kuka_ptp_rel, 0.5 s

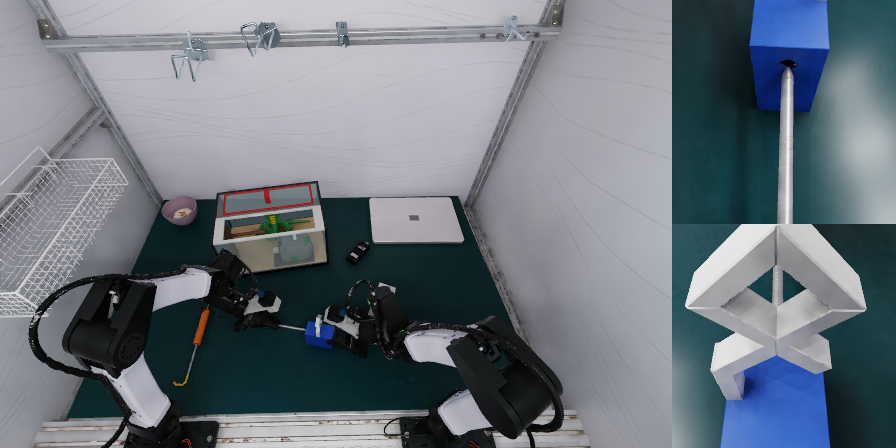R joints 30 83 22 17 -38 -31, 214 -57 51, 18 82 -54, 98 -21 0, 36. L joints -16 104 54 -38 52 82, 249 98 50, -18 -77 -61, -98 21 2, 16. Camera -129 -75 856, 67 0 -74, -2 -100 -2

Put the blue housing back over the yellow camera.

R: GRIP(26.0)
L: PTP_REL {A1 -0.23, A2 -0.09, A3 -0.31, A4 0.23, A5 0.03, A6 -0.52}
L: GRIP(0.0)
